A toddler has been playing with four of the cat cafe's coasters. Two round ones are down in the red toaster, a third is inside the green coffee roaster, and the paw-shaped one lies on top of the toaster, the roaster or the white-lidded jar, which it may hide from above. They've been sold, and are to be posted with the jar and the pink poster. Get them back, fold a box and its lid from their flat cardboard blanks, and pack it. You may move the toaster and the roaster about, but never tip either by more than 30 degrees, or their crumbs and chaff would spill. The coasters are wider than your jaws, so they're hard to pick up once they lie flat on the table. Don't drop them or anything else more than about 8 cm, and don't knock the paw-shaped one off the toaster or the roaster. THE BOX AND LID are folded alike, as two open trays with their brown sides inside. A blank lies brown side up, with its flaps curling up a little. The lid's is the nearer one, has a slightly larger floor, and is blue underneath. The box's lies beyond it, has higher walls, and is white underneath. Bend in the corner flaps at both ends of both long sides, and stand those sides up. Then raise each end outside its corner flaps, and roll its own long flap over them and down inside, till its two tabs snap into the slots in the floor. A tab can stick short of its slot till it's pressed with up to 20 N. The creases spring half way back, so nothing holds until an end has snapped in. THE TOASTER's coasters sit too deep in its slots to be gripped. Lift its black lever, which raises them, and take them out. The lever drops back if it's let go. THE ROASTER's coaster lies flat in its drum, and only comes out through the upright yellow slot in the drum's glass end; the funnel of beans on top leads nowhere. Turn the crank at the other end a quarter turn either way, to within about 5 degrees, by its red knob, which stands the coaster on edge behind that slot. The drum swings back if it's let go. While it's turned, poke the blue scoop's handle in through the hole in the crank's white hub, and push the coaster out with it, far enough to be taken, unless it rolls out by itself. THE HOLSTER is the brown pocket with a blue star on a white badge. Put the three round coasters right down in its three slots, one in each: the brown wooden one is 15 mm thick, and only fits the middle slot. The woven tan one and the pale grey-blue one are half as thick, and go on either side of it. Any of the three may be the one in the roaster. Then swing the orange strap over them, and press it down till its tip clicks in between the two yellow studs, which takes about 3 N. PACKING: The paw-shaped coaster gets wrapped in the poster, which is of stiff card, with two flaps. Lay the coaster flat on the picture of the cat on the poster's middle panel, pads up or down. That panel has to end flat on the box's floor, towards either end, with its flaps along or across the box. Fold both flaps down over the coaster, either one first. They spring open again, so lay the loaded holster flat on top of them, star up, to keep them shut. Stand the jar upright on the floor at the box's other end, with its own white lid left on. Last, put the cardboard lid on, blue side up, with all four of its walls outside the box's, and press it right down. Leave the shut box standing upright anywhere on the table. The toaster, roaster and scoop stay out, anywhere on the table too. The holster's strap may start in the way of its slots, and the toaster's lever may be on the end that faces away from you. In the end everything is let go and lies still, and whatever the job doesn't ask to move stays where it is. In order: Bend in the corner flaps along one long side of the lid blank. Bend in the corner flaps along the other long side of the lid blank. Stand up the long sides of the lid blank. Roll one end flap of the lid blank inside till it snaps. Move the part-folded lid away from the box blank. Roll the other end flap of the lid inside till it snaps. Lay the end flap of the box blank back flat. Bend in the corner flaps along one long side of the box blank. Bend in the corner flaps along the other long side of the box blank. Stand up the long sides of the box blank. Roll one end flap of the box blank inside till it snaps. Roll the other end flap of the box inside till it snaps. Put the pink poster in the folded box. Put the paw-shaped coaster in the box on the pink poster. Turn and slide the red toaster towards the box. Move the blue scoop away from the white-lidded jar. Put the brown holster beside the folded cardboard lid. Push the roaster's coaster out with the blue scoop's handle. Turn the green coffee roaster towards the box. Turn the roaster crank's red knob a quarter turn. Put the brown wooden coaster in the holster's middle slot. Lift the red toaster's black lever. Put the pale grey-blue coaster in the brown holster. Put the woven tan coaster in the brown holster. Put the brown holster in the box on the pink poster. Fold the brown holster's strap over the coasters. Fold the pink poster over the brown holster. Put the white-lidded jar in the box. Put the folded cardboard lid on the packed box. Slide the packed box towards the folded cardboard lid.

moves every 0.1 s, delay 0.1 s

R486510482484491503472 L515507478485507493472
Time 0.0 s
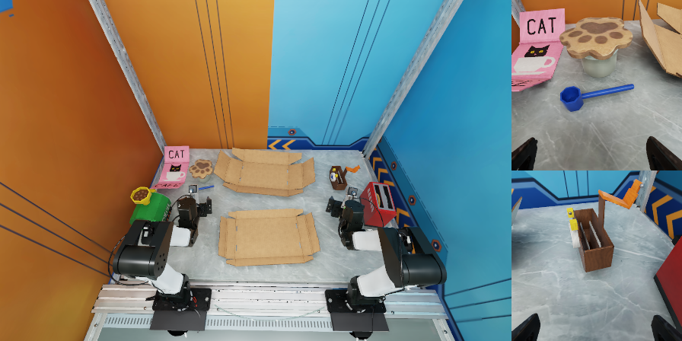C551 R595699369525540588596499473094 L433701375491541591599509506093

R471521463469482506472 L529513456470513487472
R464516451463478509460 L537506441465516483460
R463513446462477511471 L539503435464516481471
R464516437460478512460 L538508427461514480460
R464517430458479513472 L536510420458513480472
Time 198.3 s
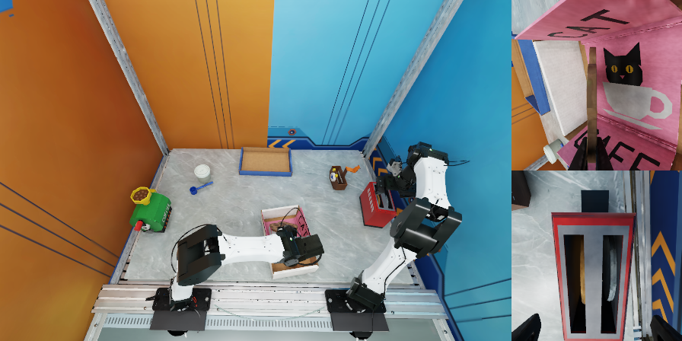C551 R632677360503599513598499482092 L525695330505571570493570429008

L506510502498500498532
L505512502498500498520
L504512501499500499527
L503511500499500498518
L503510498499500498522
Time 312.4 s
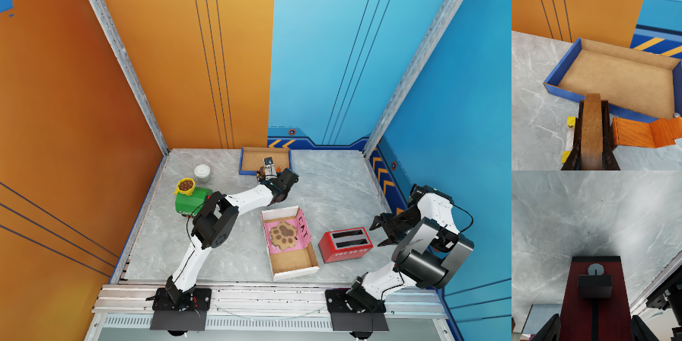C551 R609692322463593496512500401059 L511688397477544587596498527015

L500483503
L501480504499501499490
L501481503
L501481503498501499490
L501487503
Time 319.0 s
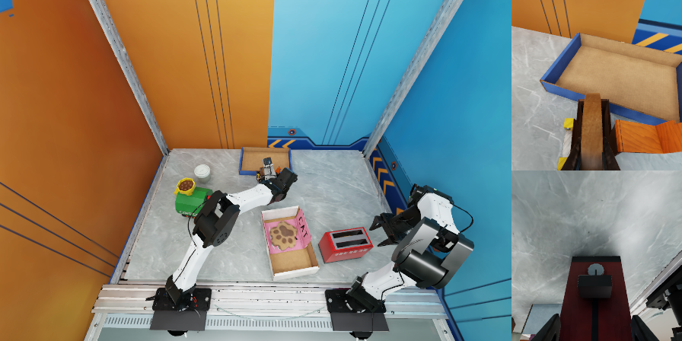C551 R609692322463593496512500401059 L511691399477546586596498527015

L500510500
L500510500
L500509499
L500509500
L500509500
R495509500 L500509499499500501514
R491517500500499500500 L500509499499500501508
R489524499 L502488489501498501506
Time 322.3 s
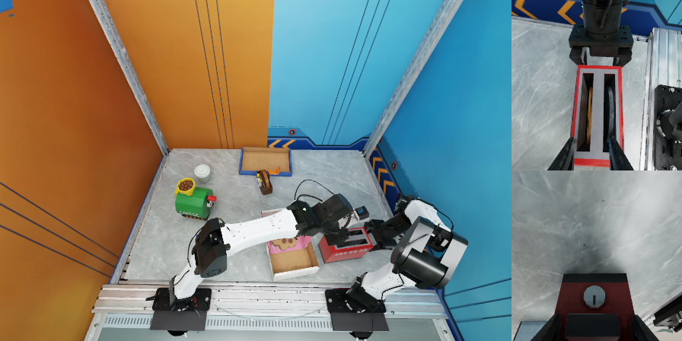C551 R605703321464593495512499401059 L573667317571569512517500401030

L504505491499505501500
L504505491499505501500
L504505491499504501500
L504504491499504501500
L504505491499504501500
L504504492499504500500
L504504493499504500500
L504504493499504500500
L504504492499504500500
L504504491499504500500
R500500500500500500460 L504504491499504500500
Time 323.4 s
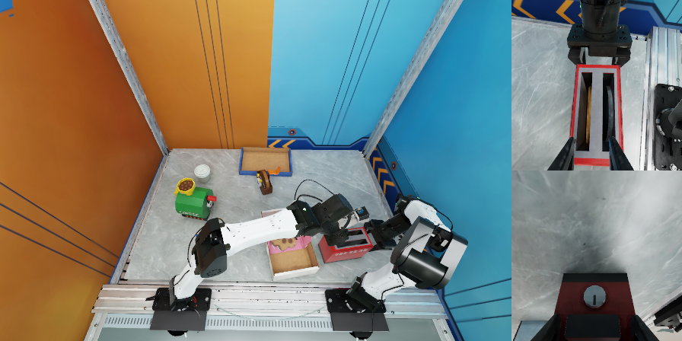C551 R604703321463593495512500401059 L573668317571569512516500401030

R500500500500500500460 L504504492499504500500
R500500500500500500460 L504504492499504500500
R500500499500500500465 L504504492499504500500
R500500499500500500465 L504504492499504500500
R500500499500500500465 L504504492499504500500
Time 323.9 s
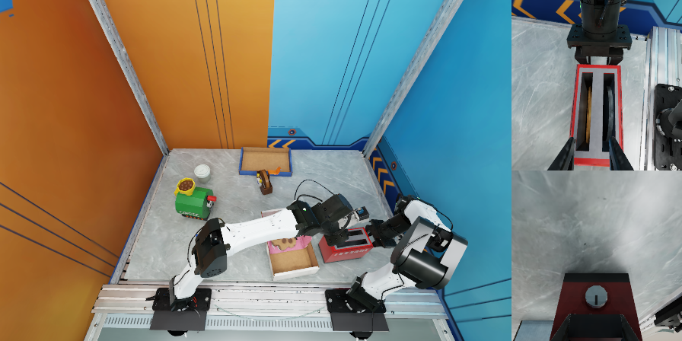C551 R604703321463593495512500401036 L573668317571569512516500401030

L504504493499504500500
L503504495
L503504496
L502502497
L502502497
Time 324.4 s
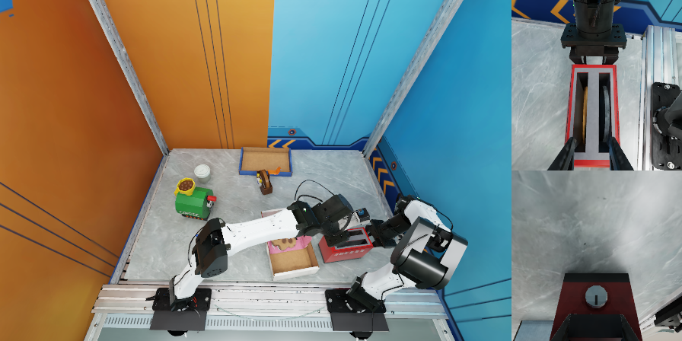C551 R604703321463593495512500401036 L574668316571569509513499401030

L502502498
L502502498
L502502498
L502502498
L502502498
L502501498
L502501498
L501500499
L501499499
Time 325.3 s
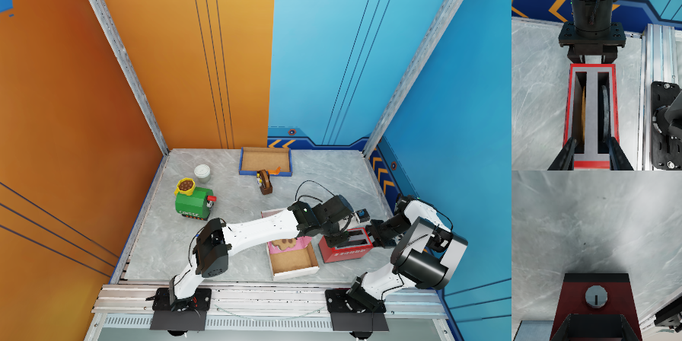C551 R604703321463593495512500401036 L574669316571570509513499401030

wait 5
R500495500
R500490500
R500484500
R500480500
R500477500
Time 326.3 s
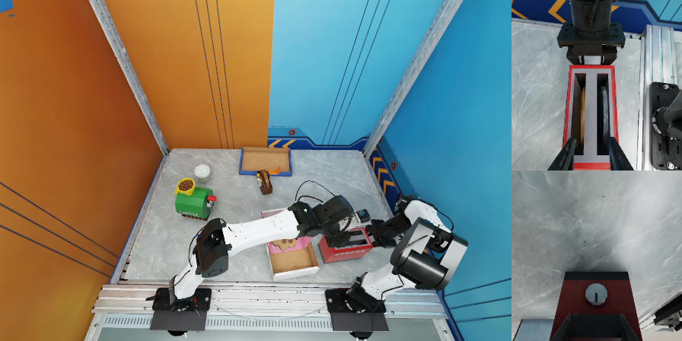C551 R604702321463593496512500401036 L574669315571569509513499401030

R500476500
R500476500
R500476500
R500482500
R500487500
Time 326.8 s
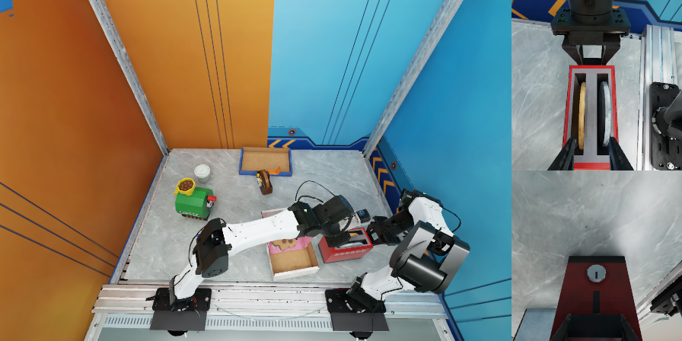C551 R604695321463593496512500401036 L574669315571569509513499401030

R500491500
R500493500
R500493500
R500493500
R500492500
R500492500
R500494500
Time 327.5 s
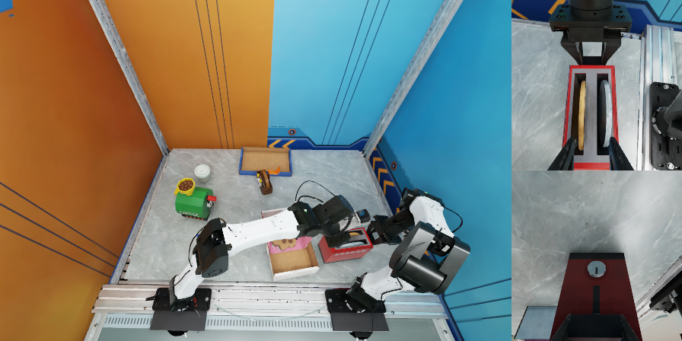C551 R604694321463593496512500401036 L574669315571569509513499401030

R500495500
R500495500
R500495500
R500495500
R500495500
R500495500
R500496500
hold
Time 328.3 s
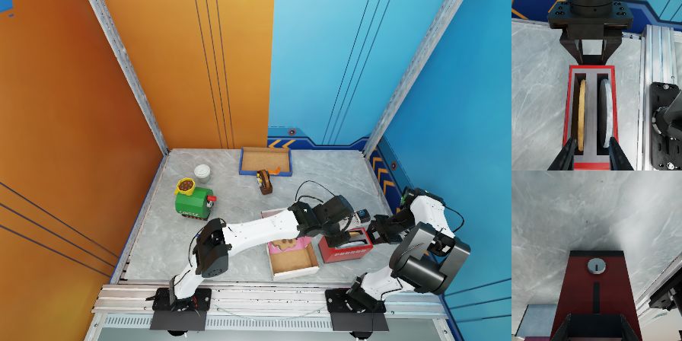C551 R604693321463593496512500401036 L574669315571569509513499401030

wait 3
L503508506
L506516512
L509523515500501501500
L511529516
L508523515
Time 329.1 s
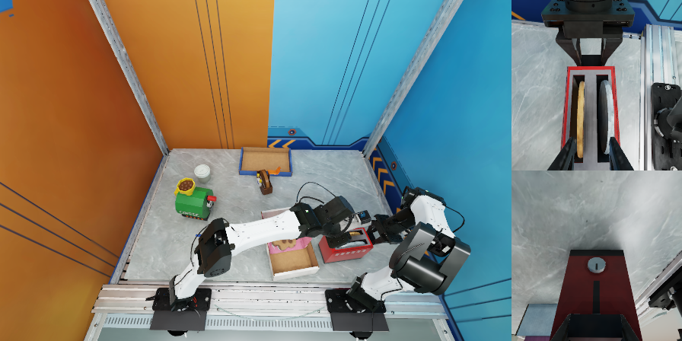C551 R604693321463593495512500401036 L576673316571570507511499401030

L509514513
L511505510
L512502509501500497500
L510501508501499497500
L510500508501499497500
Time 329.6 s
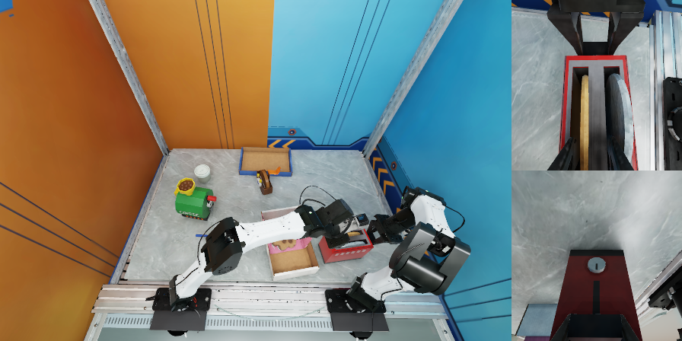C551 R604693321464593495512500401036 L578681318569572506510499401030

L510498508501499497500
L510500508501499497500
L510502507
L510502507
L509500506
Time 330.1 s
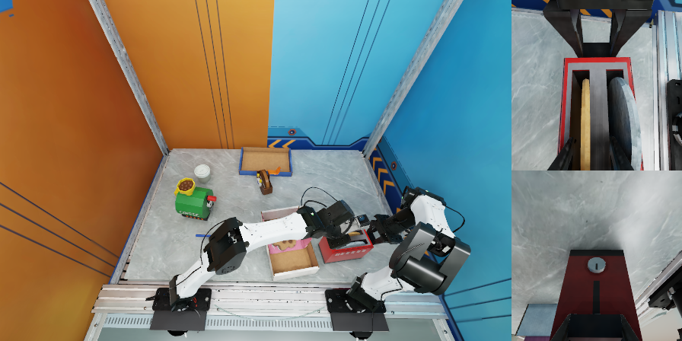C551 R604693321464593495512500401036 L580683319570571507510499401030

L508500506
L506500506
L506500506
L506500506
L505500506
L505500506
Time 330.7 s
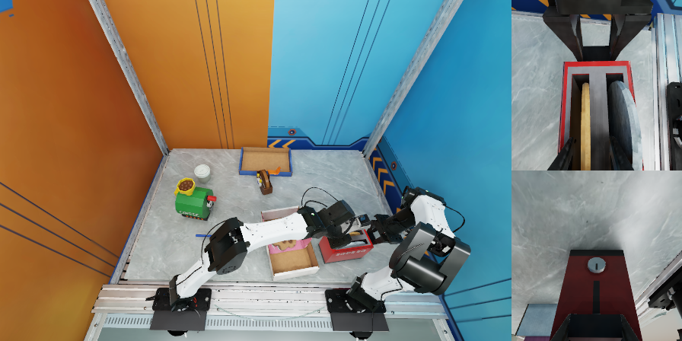C551 R605693321464593495512500401036 L581683319571571506510499401030

L505500506
L505500506
L504500506
L504500506
L504500506
L504500506
L504500506
L504500506
L504500505
L502500505
L501500505
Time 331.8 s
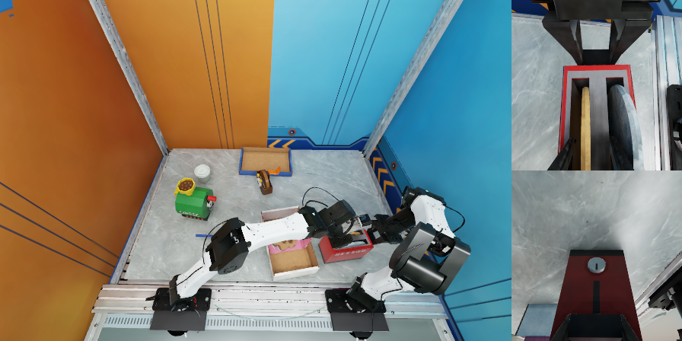C551 R605693321464593495512500401036 L582683319571570506510499400030

L500500504
L500500504
L500500504
L499500505
L500500504
L500500504
L500500504
L500500504
L500500504501498500471
L499500504501499500471
L499500506501498500480
